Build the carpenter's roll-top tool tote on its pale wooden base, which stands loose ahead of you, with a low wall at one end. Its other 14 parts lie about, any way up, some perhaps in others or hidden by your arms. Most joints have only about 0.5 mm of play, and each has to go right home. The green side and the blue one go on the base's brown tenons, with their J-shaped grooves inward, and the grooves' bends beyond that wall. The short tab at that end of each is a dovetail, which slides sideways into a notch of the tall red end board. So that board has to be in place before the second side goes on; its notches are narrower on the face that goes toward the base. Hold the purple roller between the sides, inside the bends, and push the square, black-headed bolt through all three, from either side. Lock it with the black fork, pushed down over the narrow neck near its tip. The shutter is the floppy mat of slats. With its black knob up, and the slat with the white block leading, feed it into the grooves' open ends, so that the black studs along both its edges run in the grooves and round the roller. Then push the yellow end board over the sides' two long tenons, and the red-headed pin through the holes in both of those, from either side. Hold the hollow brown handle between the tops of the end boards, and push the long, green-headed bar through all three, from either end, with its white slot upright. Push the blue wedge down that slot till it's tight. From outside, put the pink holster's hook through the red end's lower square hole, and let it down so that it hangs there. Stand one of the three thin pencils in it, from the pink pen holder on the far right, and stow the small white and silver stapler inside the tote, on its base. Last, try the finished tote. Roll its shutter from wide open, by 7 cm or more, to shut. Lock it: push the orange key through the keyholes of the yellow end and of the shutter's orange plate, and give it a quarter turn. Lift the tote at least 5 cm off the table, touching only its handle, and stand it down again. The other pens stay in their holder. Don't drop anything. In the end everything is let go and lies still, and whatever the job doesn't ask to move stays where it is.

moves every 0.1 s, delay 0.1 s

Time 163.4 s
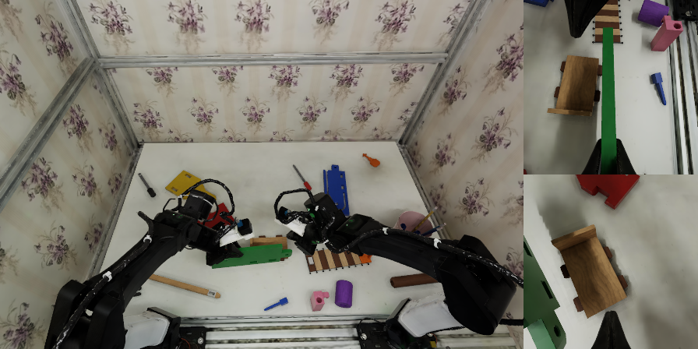C550 R523694357445578529542496591000 L490685339568574504511495401011

R497521498492505496500 L519519501507506496490
R497511500495504497500 L516519504505505496490
R497503502498503498500 L510518505503502497490
R497502502 L506519505
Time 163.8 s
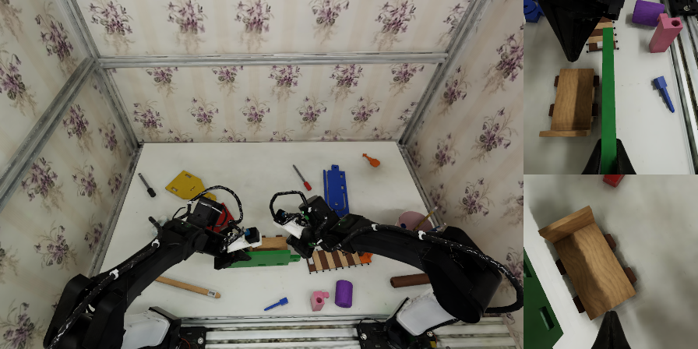C550 R523699356448582526545500589000 L495689340570571505505502400011

R496502502 L503518503
R496502502 L502518502
R497501501 L501518501
L501517500
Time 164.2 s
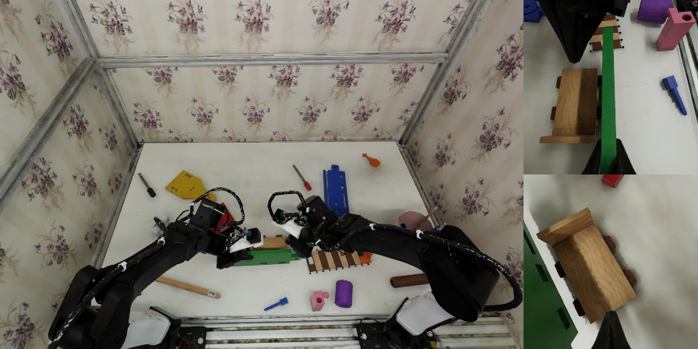C550 R522699357449582526546500589000 L495692341571570506505503400011

L501517500
R501502499 L500517499
R501502499 L500516497
L499513496
